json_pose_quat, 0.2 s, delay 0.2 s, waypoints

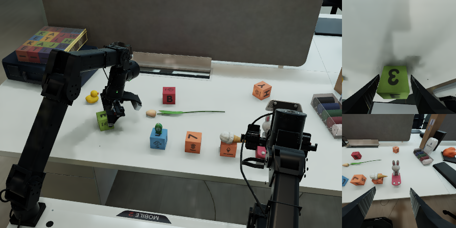R 213 -317 196, 88 -6 -47, -7 -100 -1, 74. L 406 211 31, -14 24 -96, -87 -50 0, 64. Camera -461 -166 762, 78 14 -61, 17 -98 0
{"right": {"position": [0.213, -0.317, 0.196], "rotation": [0.014, 0.856, -0.033, 0.516], "gripper": 0.074}, "left": {"position": [0.406, 0.211, 0.031], "rotation": [0.069, -0.858, 0.495, 0.121], "gripper": 0.064}}

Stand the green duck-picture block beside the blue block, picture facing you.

{"right": {"position": [0.213, -0.318, 0.196], "rotation": [0.015, 0.856, -0.032, 0.516], "gripper": 0.075}, "left": {"position": [0.402, 0.216, 0.034], "rotation": [0.085, -0.857, 0.486, 0.149], "gripper": 0.028}}
